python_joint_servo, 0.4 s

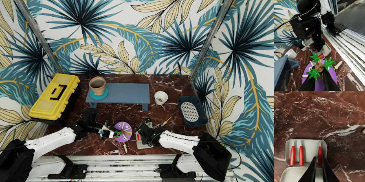R joints 50 75 30 -26 17 42, 191 -151 21, 41 5 -91, 11 -99 0, 16. L joints -33 71 30 3 56 63, 167 29 148, -10 -93 -34, -85 26 -46, 16. Camera -115 -56 882, 62 -2 -78, -1 -100 2
right.servo_j([0.878, 1.303, 0.516, -0.460, 0.303, 0.730])
right.gripper.move(0.016)
left.servo_j([-0.577, 1.237, 0.516, 0.052, 0.977, 1.102])
left.gripper.move(0.016)

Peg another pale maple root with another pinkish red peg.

right.servo_j([0.876, 1.320, 0.514, -0.443, 0.301, 0.722])
right.gripper.move(0.015)
left.gripper.move(0.000)
